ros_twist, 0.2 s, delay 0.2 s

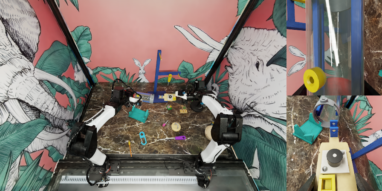R 417 -173 206, 29 84 -45, 91 -9 41, 56. L 435 122 199, 69 -54 -49, -51 12 -85, 71. Camera -106 52 886, 62 0 -78, 0 -100 0

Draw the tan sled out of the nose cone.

right_twist: {linear: {x: 0.000, y: 0.000, z: 0.000}, angular: {x: 0.00, y: 0.00, z: 0.00}}
right_gripper: {position: 0.015}
left_twist: {linear: {x: -0.041, y: -0.015, z: -0.040}, angular: {x: 0.24, y: 0.74, z: -0.17}}
left_gripper: {position: 0.030}
